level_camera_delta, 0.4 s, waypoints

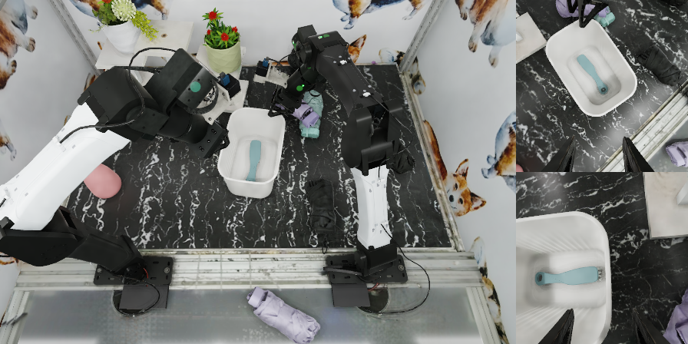R 34 675 575, -60 80 -3, 18 18 97, 54. L -90 515 360, 35 86 37, 71 1 -70, 42. Camera 835, -1 88 47, 100 1 0

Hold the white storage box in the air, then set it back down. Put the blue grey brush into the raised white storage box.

R503471491505497502501 L500500500500499500501
